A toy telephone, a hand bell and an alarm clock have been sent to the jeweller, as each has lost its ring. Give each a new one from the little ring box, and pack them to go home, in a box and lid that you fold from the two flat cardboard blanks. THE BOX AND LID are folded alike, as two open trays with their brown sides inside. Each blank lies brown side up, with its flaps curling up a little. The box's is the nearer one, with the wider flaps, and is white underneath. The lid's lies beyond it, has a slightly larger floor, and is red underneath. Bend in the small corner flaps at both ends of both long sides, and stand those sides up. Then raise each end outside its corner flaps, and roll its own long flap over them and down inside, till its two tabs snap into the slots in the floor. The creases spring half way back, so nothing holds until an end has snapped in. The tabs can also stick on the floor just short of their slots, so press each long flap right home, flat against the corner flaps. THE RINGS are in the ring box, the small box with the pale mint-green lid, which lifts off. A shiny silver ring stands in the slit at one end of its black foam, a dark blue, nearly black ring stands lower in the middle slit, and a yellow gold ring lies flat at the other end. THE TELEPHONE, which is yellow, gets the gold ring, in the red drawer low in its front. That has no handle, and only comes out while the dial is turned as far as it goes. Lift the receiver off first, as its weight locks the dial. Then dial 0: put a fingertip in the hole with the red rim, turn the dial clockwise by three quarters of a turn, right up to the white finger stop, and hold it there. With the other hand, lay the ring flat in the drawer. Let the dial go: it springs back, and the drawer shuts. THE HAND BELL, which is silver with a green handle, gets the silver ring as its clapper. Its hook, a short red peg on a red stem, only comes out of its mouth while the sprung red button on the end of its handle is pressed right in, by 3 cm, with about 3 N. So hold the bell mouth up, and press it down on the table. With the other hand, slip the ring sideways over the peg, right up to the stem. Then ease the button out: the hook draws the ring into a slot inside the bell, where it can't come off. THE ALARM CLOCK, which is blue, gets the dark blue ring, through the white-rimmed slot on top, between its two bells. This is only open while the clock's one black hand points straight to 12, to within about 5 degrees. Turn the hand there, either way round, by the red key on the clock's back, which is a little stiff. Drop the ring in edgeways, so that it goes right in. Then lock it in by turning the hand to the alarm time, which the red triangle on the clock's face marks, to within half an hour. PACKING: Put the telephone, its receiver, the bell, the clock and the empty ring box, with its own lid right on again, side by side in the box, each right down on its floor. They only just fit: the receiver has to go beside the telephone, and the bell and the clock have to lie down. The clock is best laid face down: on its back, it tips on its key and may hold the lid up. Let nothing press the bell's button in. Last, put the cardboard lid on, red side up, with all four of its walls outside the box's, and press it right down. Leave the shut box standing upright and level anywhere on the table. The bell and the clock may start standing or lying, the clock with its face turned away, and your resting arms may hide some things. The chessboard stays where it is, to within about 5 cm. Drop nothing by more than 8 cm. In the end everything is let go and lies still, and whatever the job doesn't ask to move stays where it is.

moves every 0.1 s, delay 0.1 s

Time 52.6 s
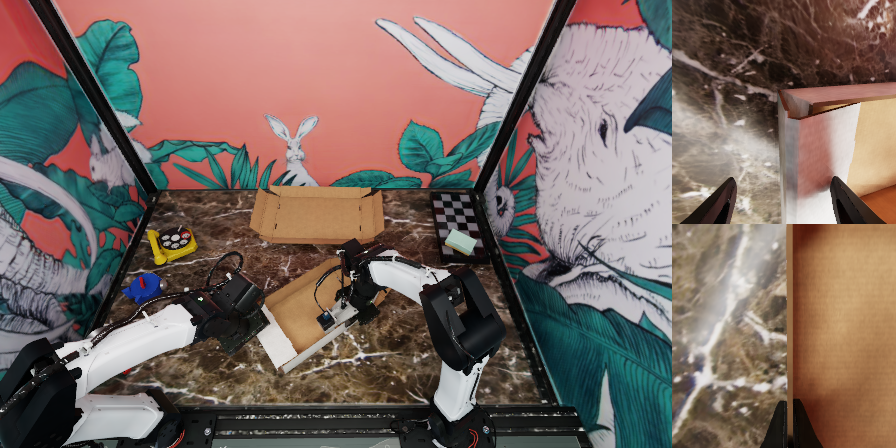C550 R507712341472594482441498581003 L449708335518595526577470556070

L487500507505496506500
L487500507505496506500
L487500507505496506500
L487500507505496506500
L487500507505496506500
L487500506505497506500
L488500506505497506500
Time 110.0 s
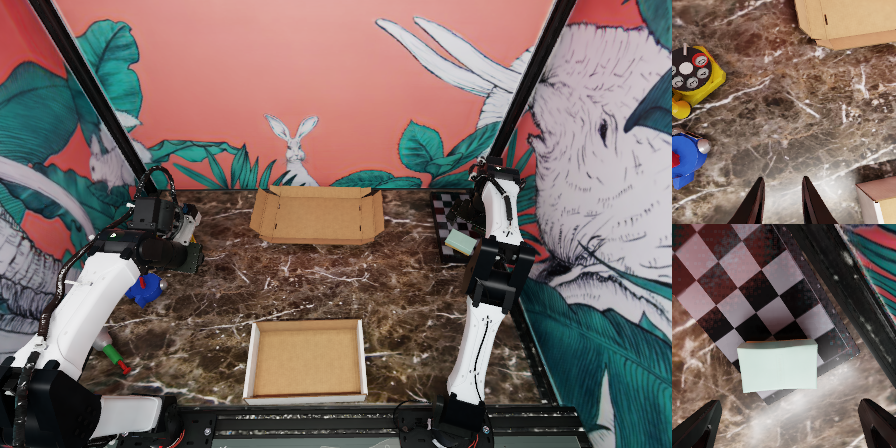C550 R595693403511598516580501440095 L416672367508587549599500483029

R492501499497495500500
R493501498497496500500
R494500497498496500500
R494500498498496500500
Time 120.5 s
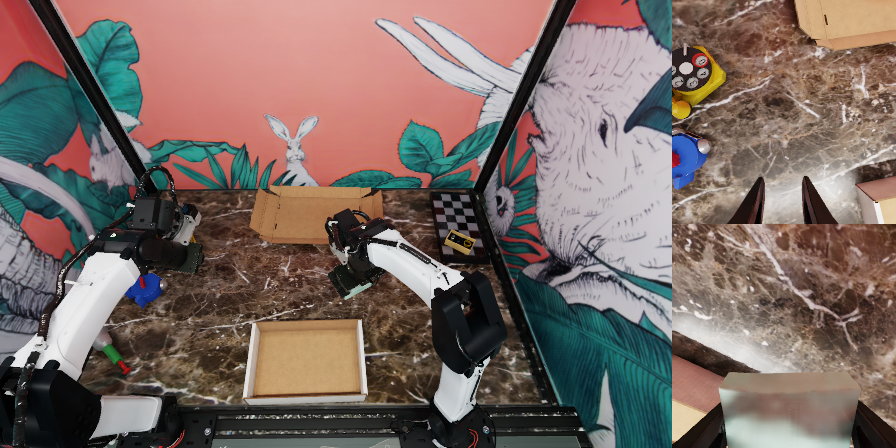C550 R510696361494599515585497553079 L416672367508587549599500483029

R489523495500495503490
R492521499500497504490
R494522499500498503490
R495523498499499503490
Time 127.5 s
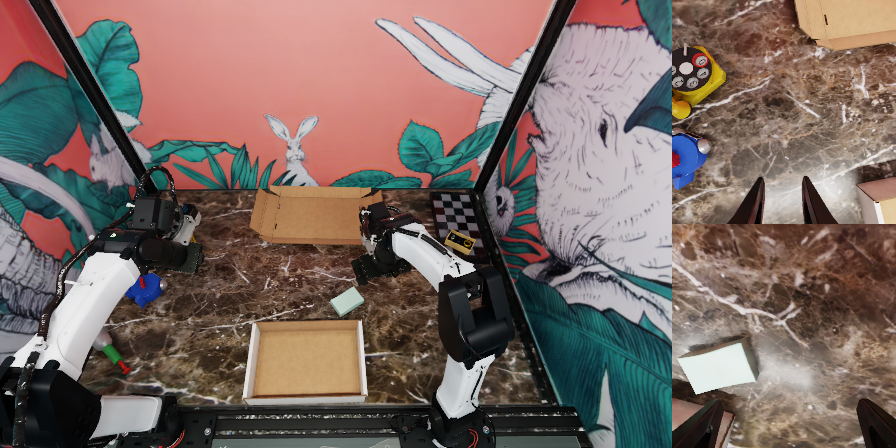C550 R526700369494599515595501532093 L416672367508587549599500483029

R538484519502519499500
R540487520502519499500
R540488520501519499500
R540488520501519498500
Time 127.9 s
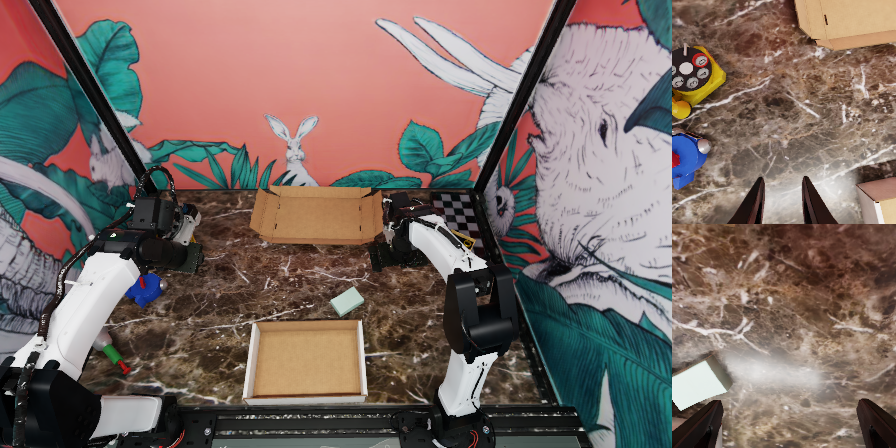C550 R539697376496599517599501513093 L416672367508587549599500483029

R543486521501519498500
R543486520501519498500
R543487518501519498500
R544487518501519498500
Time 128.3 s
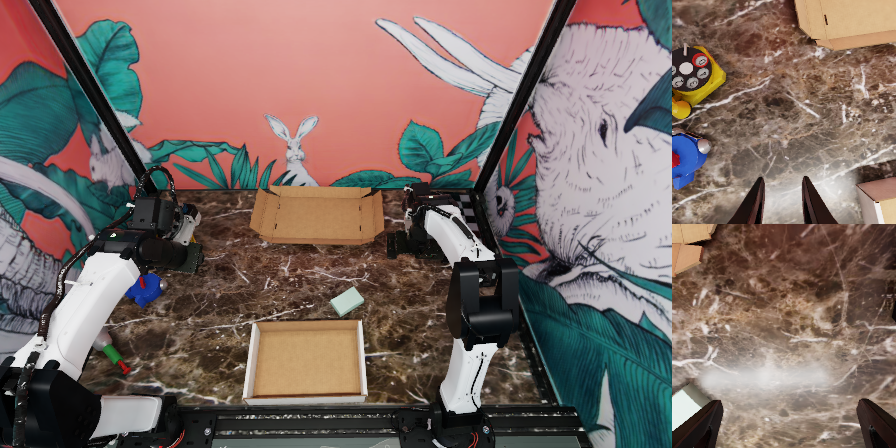C550 R551696383499599517600502495093 L416672367508587549599500483029

R545487518500519497500
R546487519500519497500
R534488512500514497500
R534489510500514497500
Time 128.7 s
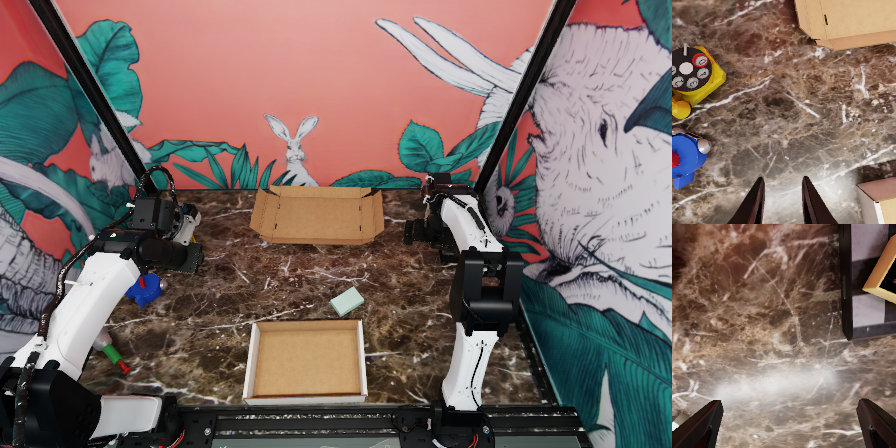C550 R563695391502598518598502479093 L416672367508587549599500483029

R536488511500515497500
R543487516500517497500
R535489511500514497500
R537489508499515497500
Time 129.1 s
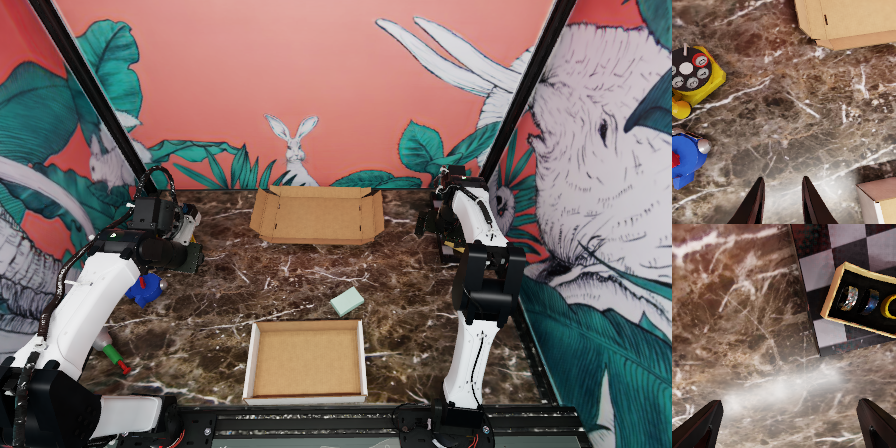C550 R572694397504598518594502467093 L416672367508587549599500483029

R534489507499514497500
R535488510499514497500
R533490508499513497500
R527491501498511498500
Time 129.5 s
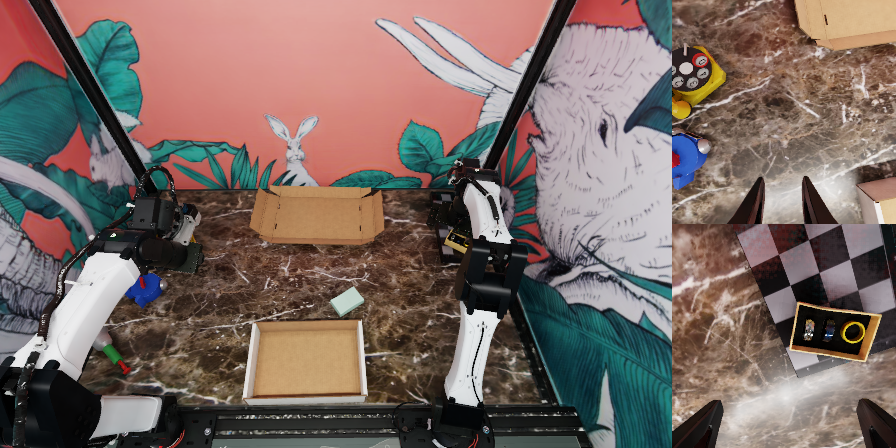C550 R581693402506598518590502457093 L416672367508587549599500483029

R521496498498509498500
R516498497498507498500
R515500499499507497500
R515499500500506497500
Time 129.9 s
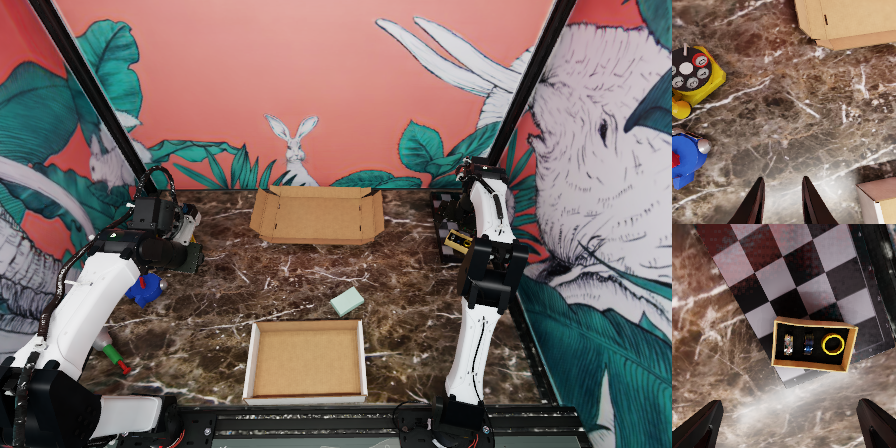C550 R586694403506599516588502452093 L416672367508587549599500483029

R516498501500506497500
R517497502501506497500
R517497503501506497500
R516497502501506497500
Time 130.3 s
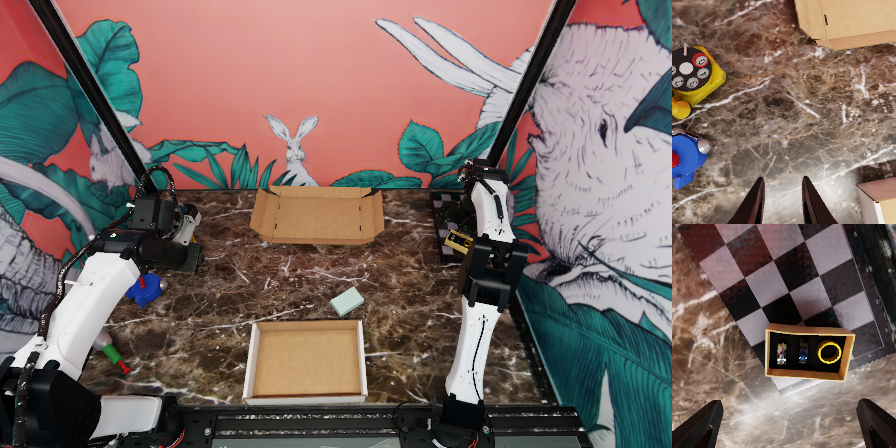C550 R588696404506599514586502450093 L416672367508587549599500483029

R513495502501506496500
R511493501502505496500
R510491500502504496500
R510491500502504496500
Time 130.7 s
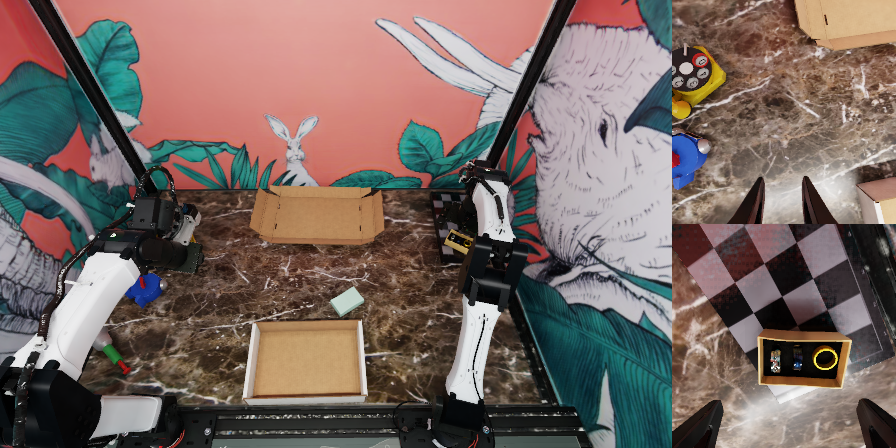C550 R589697404506599514585502448093 L416672367508587549599500483029

R509491499501504496500
R509491499501504497500
R509491499501504497500
R509491499501503497500
R509491499501503497500
R509491499501503497500
R509491499501503497500
R509491499501503497500
R508492499501503497500
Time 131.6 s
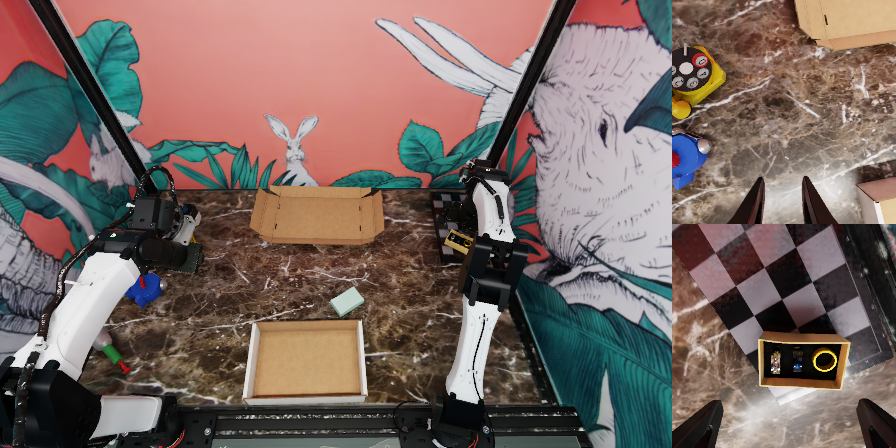C550 R589697404507599514585502448093 L416672367508587549599500483029

R506494498500503497500
R503496498
R501496498
R501497499
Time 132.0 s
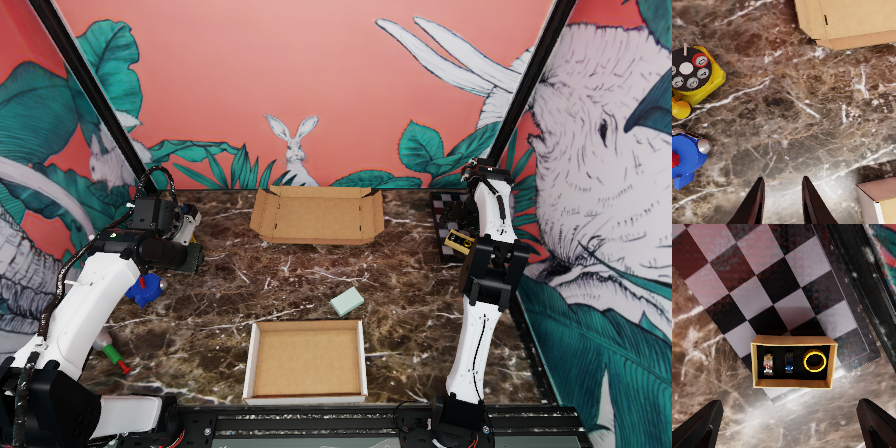C550 R591696404509598515584500446093 L416672367508587549599500483029

R500497499
R500497499
R500497499
R500497499
R500497499
R500497499
R499497500
R499497500
R499497500
R502507502
R504516504
R503516504
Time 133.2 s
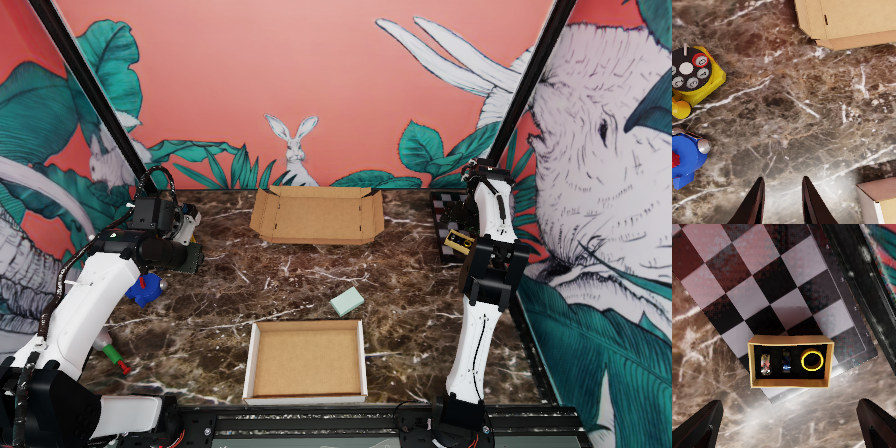C550 R592696404510598514583499445093 L416672367508587549599500483029

R504520504
R504520506
R504522505
R503519504
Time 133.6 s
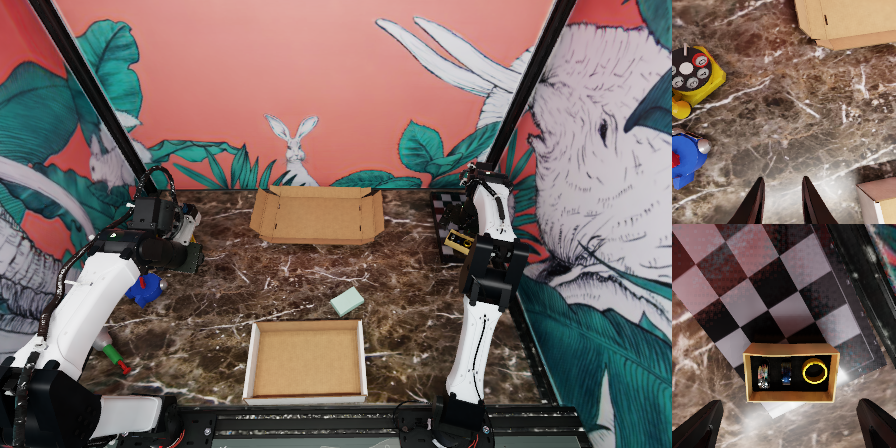C550 R592700405510598515583499445093 L416672367508587549599500483029

R503519503
R503518503
R503519503
R502520502
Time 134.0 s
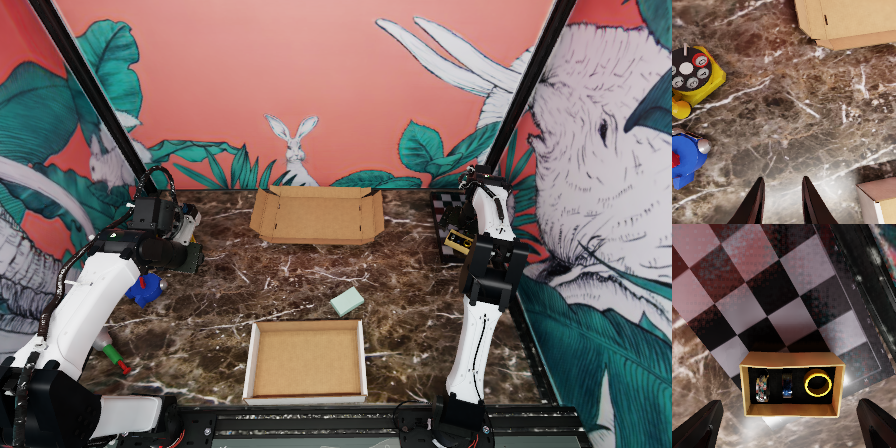C550 R593702406511598516583500444093 L416672367508587549599500483029

R502521502
R502520501
R502516501
R502513500
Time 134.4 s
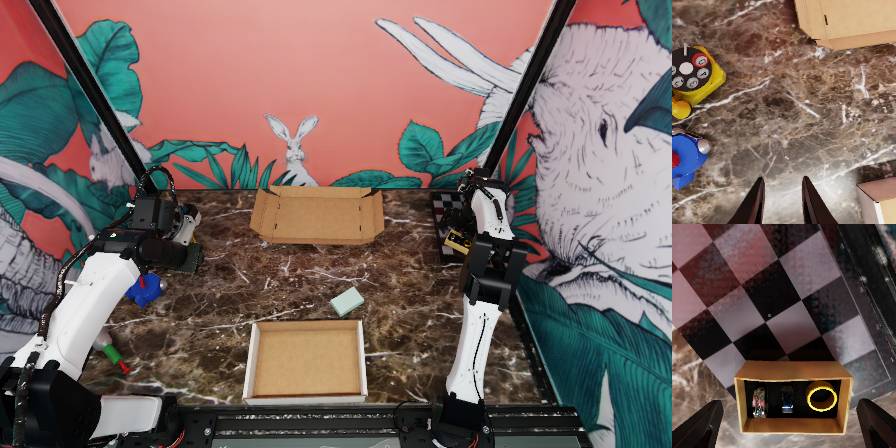C550 R593705406511598515583500444093 L416672367508587549599500483029

R502511500
R501511500
R501510499
R500508499
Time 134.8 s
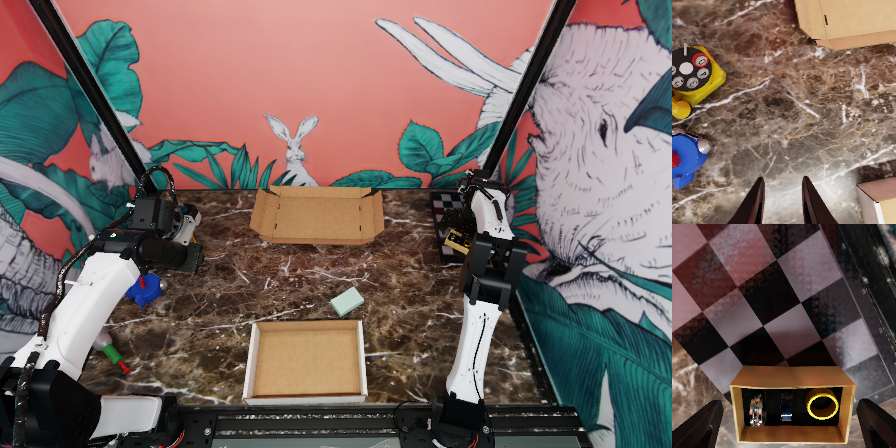C550 R593707407511598516583500444093 L416672367508587549599500483029

R500507499
R500506499
R500506499
R500506499
R500506499
R500506499
R500506499
R500505499
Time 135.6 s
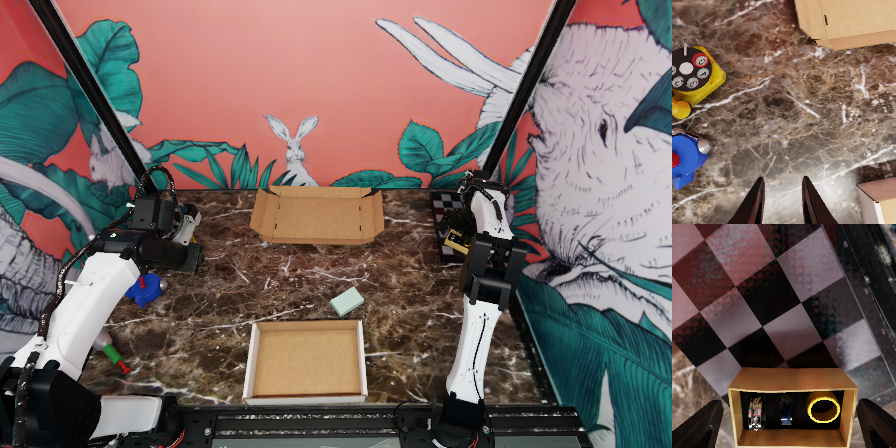C550 R593707407511598515583500444093 L416672367508587549599500483029

R500503500
hold
hold
hold
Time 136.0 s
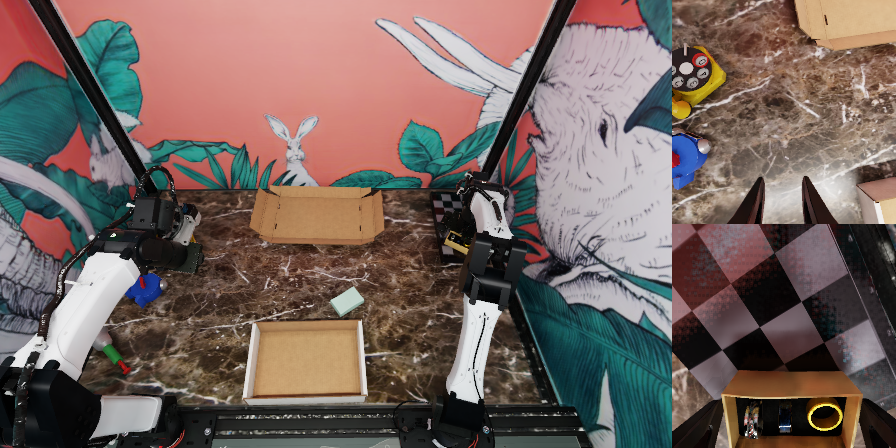C550 R593709406510598515583499445093 L416672367508587549599500483029

hold
R499499500500500501473
R500499500500500501473
R500499500500500500486
R500499500500500500493
